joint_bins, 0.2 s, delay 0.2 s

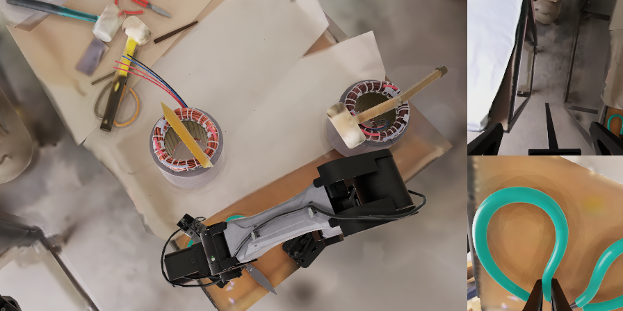R joints 61 85 44 -48 0 57, 100 -34 16, -2 1 -100, 7 -100 -1, 10. L joints 13 77 98 -85 8 11, 272 274 293, 44 -3 -90, 0 -100 3, 92. Camera 63 -15 940, 19 -20 -96, -73 -68 0

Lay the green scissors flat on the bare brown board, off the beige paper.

128 128 128 128 128 128 85 128 128 128 128 128 128 255
